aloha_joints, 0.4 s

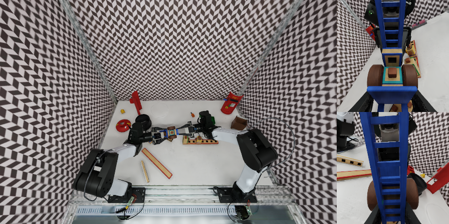R joints 23 108 57 23 -70 -57, 318 9 151, -11 98 -16, 86 17 49, 31. L joints -13 88 31 38 59 48, 303 87 153, 27 -95 -17, -85 -16 -50, 52. Camera -44 66 797, 63 1 -78, 0 -100 -1
[-0.235, 1.528, 0.544, 0.657, 1.034, 0.830, 0.57, 0.404, 1.883, 1.000, 0.394, -1.230, -0.988, 0.34]

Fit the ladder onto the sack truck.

[-0.252, 1.525, 0.551, 0.677, 1.060, 0.830, 0.12, 0.428, 1.889, 1.002, 0.401, -1.233, -0.986, 0.00]
